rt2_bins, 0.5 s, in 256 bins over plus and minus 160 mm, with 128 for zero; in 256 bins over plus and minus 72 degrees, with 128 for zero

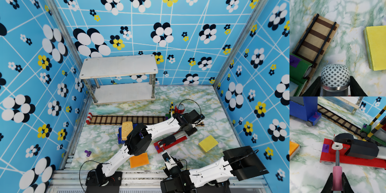R 105 -63 70, 86 26 -44, 41 -86 29, 16. L 277 -241 76, 24 -51 -83, -90 -43 0, 48. Camera -115 62 894, 64 1 -77, 0 -100 -1

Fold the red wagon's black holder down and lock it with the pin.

0 128 128 128 128 128 128 231 128 128 127 128 128 128 132
